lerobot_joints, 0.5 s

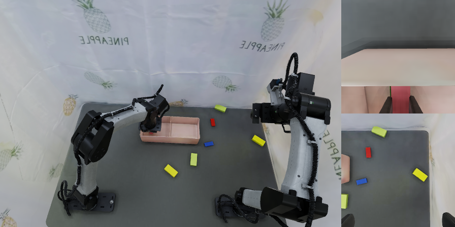R joints -13 78 98 -85 -5 -11, 274 -355 300, 44 0 -90, 0 -100 0, 94. L joints -37 117 83 -49 -6 -35, 338 84 29, 16 1 -99, -2 -100 -1, 18. Camera -117 -14 926, 52 1 -85, 4 -100 2
{"right_j1.pos": -12.5, "right_j2.pos": 77.6, "right_j3.pos": 97.8, "right_j4.pos": -84.5, "right_j5.pos": -5.5, "right_j6.pos": -11.4, "right_grip.pos": 100, "left_j1.pos": -36.6, "left_j2.pos": 116.8, "left_j3.pos": 83.1, "left_j4.pos": -49.1, "left_j5.pos": -6.2, "left_j6.pos": -34.9, "left_grip.pos": 19}

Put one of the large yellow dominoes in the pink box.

{"right_j1.pos": -17.4, "right_j2.pos": 82.8, "right_j3.pos": 88.7, "right_j4.pos": -78.4, "right_j5.pos": -9.2, "right_j6.pos": -29.7, "right_grip.pos": 73, "left_j1.pos": -36.5, "left_j2.pos": 113.9, "left_j3.pos": 89.1, "left_j4.pos": -59.3, "left_j5.pos": -6.4, "left_j6.pos": -34.9, "left_grip.pos": 35}
